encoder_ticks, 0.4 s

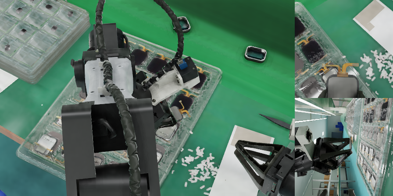R joints 17 109 20 84 -66 80, 253 81 122, 12 99 -4, 8 -5 -100, 24. L joints 38 78 45 -43 36 69, 262 234 100, 51 -35 -79, -58 -81 -2, 33. Camera -201 -10 864, 50 31 -81, 53 -85 0
2241,3287,2270,3003,1298,2959,24,2477,2941,2560,1564,2454,2830,33

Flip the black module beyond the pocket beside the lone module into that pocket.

2241,3287,2270,3003,1298,2959,24,2496,2912,2479,1785,2363,2561,23
